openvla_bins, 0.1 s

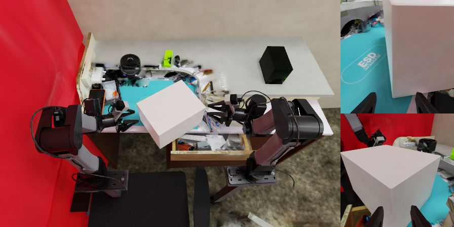R 172 -16 866, -98 -17 13, 21 -84 50, 36. L -165 15 919, 88 -15 46, 39 78 -49, 52. Camera 861, 1 -50 -86

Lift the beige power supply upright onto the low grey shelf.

126 128 128 128 127 126 103 131 128 128 129 130 131 145
